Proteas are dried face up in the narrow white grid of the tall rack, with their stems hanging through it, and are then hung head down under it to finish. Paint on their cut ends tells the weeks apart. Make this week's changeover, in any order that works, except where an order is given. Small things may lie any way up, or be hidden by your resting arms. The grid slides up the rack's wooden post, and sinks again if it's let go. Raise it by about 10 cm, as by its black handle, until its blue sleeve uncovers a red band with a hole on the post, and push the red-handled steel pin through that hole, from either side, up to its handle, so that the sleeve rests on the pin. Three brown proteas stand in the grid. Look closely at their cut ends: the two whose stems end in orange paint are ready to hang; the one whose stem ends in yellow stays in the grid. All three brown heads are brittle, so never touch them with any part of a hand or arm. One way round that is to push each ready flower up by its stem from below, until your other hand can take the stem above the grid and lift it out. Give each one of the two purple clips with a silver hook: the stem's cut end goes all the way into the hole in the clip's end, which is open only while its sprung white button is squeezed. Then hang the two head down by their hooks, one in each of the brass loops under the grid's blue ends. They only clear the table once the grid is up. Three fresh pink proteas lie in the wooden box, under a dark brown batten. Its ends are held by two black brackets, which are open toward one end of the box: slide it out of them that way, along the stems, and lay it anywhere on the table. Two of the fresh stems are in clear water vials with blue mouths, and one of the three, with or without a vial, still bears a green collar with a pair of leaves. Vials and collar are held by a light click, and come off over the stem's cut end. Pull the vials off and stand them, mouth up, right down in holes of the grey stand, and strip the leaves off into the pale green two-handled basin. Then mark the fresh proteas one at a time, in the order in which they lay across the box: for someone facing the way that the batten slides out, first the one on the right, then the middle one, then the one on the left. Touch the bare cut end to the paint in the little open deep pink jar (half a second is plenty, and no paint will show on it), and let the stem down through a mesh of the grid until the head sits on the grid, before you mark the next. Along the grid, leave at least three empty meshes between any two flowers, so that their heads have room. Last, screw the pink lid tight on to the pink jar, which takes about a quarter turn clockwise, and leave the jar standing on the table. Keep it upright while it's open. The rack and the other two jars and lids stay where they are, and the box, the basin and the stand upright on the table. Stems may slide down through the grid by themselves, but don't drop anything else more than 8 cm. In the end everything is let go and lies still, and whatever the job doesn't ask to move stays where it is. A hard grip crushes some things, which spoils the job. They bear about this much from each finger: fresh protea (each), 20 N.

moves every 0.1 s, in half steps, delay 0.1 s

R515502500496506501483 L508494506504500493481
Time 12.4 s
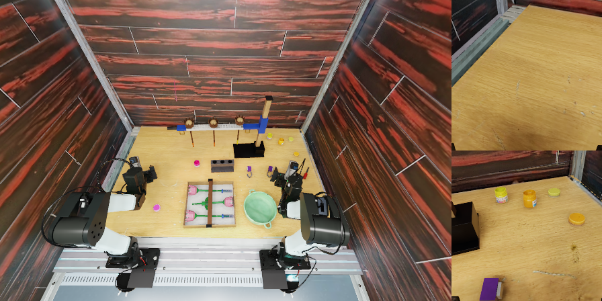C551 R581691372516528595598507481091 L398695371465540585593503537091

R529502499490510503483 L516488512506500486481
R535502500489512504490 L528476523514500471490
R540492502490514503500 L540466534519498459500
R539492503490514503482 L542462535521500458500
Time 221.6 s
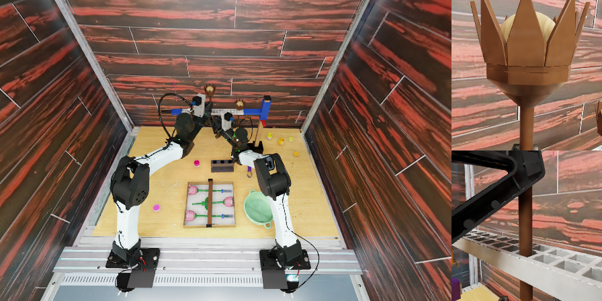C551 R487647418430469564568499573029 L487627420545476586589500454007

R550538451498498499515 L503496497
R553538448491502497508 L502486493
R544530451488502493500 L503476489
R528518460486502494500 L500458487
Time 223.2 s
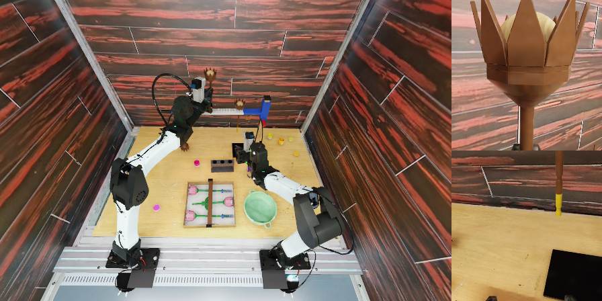C551 R525672387470541586596512527043 L488610421545480587589500454007

R576668414422536470500 L492442475507500496493
R570644420431532473500 L492438475509500495493
R565624424439528477500 L492436475509502495493
R548598439452522481500 L492434473511502495493
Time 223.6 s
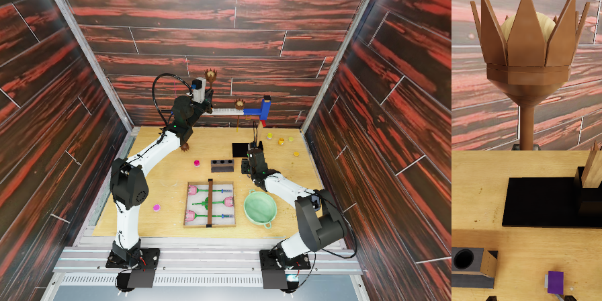C551 R535688378491567574600506507043 L488611421545481587589500454007

R535580452460516487500 L492434473511502495493
R519562465472508490500 L492432473510502493493
R509550476477504492500 L492432473510502493493
R504544484482502495500 L492434473510502493493
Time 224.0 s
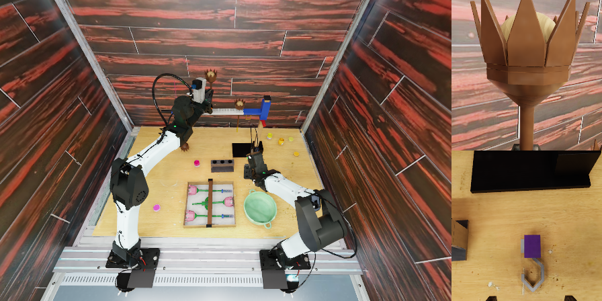C551 R539693373498574567600502500043 L488612421545481587589500454007

R500540487484500496500 L492432473510502493493
R498538488486500496500 L492434473510502493493
R499538490486498496500 L492432473510502493493
R499538490486498496500 L492434473510502493493
R499538490486498496500 L492432473510500493493
R496538489486498496500 L492434473510502493493
R496538489486498496500 L492434473510502493493
R496538489486498496500 L492434473511502495493
R499538490486498496500 L492432473510502493493
R499538490486498496500 L492434473510502493493
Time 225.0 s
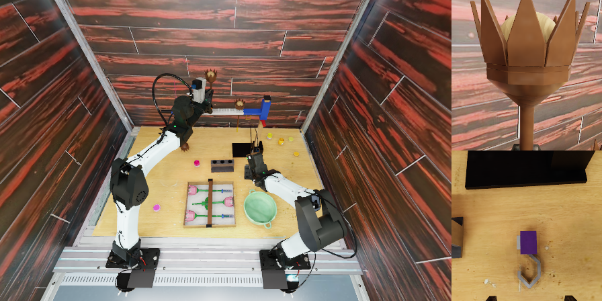C551 R540694373499575566600501500043 L488612421545481587589500454007

R499532490487498498500 L492432473510502493493
R498524492489498499500 L492434473510502493493
R496524493491498499500 L492432473510502493493
R496522493491498499500 L492434473510502493493
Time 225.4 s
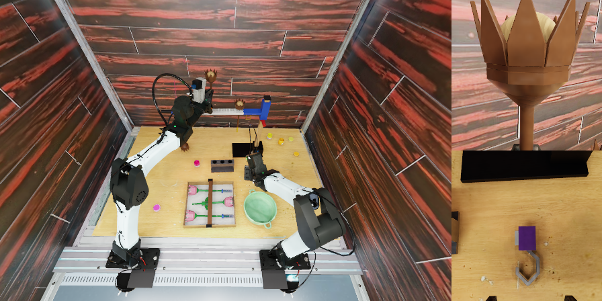C551 R540695372500576565600500500043 L488612421545481587589500454007

R496522493491498499500 L492432473510502493493
R496522493491498499500 L492434473510502493493
R496522493491498499500 L492432473510502493493
R496522493491498499500 L492434473510502493493
R498520494492498500500 L492432473510502493493
R499512496 L492434473510502493493
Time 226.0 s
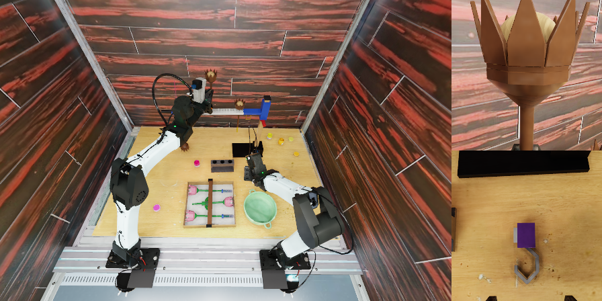C551 R540698372501578563600499500043 L488612421545481587589500454007

R496504499 L492432473510502493493
R494502500 L492434473510502493493
R494500500 L492432473510502493493
R494502500 L492432473510502493493
R494502500 L492434473510502493493
R495512510 L492432473510502493493
R494520521 L492432473510502493493
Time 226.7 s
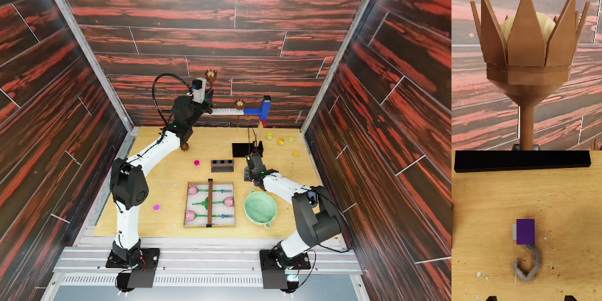C551 R540698372501578562600499500043 L488612421545481587589500454007

R494536544 L492432473510502493493
R497542559 L492434473510502493493
R495528554505498503500 L492434473510502493493
R492522550507496504500 L492436475511500495493
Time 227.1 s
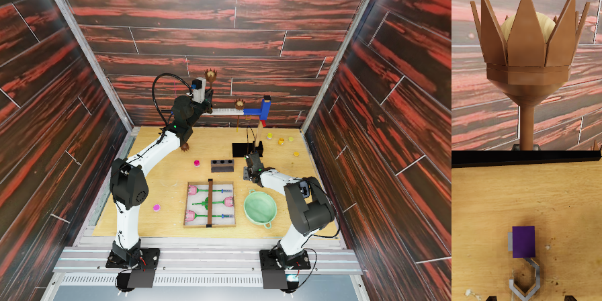C551 R541706377502581559600498498043 L488611421545481587589500454007

R489514547509494503500 L493440477509500495493
R492516549507494504500 L493440477509502495493
R494514535507496502500 L495442476509502495493
R494512529505496503500 L495444476509502495493
